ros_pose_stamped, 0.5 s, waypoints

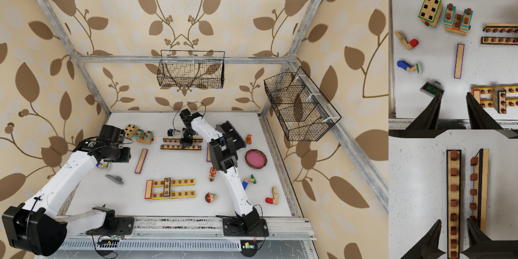R 432 -4 53, 0 34 -94, 100 -2 -1, 48. L 271 266 181, 40 0 -92, 0 -100 -1, 47. Camera -112 -76 867, 63 1 -78, 1 -100 0
right_pose: {position: {x: 0.4315, y: -0.0035, z: 0.0532}, orientation: {x: -0.704, y: -0.689, z: -0.122, w: 0.123}}
right_gripper: {position: 0.0478}
left_pose: {position: {x: 0.2710, y: 0.2656, z: 0.1807}, orientation: {x: -0.979, y: 0.001, z: -0.204, w: 0.003}}
left_gripper: {position: 0.0470}

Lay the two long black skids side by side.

right_pose: {position: {x: 0.4314, y: 0.0064, z: 0.0278}, orientation: {x: -0.703, y: -0.689, z: -0.126, w: 0.122}}
right_gripper: {position: 0.0482}
